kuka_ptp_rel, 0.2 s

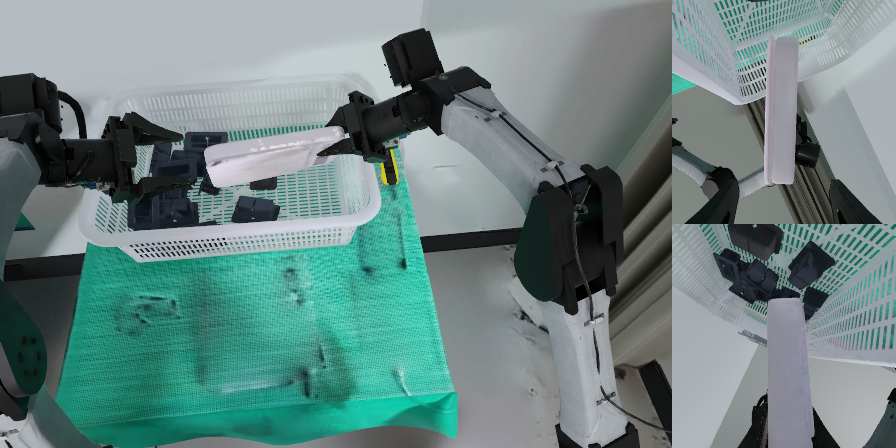R joints 21 131 123 -44 -49 105, 474 9 213, 11 85 -52, -88 -16 -44, 23. L joints 8 103 92 -53 63 -91, 415 217 262, 32 -86 -41, 90 14 41, 65. Camera -86 29 815, 56 -4 -83, -7 -100 0

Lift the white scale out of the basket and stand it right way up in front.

R: PTP_REL {A1 1.18, A2 -4.42, A3 -4.33, A4 3.14, A5 4.13, A6 -4.33}
R: GRIP(6.6)
L: PTP_REL {A1 0.42, A2 -2.28, A3 -0.20, A4 -4.69, A5 -4.48, A6 8.85}
L: GRIP(65.4)
